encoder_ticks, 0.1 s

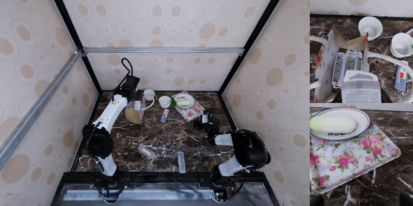R joints 2 91 24 37 0 -1, 386 -283 70, 87 5 -50, 6 -100 1, 95. L joints -18 101 99 -48 -5 -15, 455 182 259, 65 -11 -75, -4 -99 11, 39. Camera -132 73 892, 64 -1 -77, -1 -100 1
2075,3078,2324,2465,2050,2039,95,1840,3192,3171,1505,1995,1877,39

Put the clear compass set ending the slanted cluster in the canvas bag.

2075,3078,2324,2465,2050,2039,95,1883,3264,3258,1601,1992,2000,24
